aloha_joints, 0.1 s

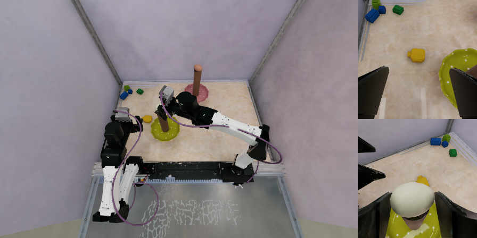R joints 63 92 90 -9 1 -3, 240 144 369, 46 87 -19, 89 -46 3, 58. L joints -2 24 46 -37 0 0, 212 299 294, 97 -5 -26, -5 -100 0, 86. Camera -167 25 965, 49 3 -87, 1 -100 -3
[-0.043, 0.424, 0.811, -0.641, 0.000, 0.006, 1.00, 1.097, 1.601, 1.570, -0.155, 0.021, -0.051, 0.68]

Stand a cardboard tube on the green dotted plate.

[-0.043, 0.424, 0.811, -0.641, 0.000, 0.006, 1.00, 1.095, 1.603, 1.574, -0.159, 0.019, -0.052, 0.99]
